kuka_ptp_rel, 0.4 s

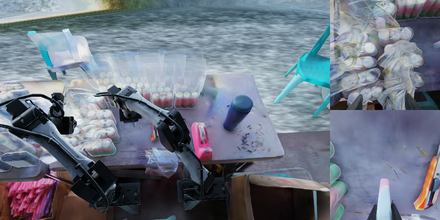R joints 46 130 121 -76 6 40, 332 120 102, 13 0 -99, 11 -99 1, 14. L joints 48 77 91 -83 27 48, 233 348 281, 54 -5 -84, -9 -100 0, 50. Camera -150 -14 953, 53 -3 -85, -6 -100 0

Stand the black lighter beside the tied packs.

R: PTP_REL {A1 1.91, A2 3.57, A3 -4.27, A4 6.85, A5 0.26, A6 1.70}
R: GRIP(0.0)
L: GRIP(50.4)
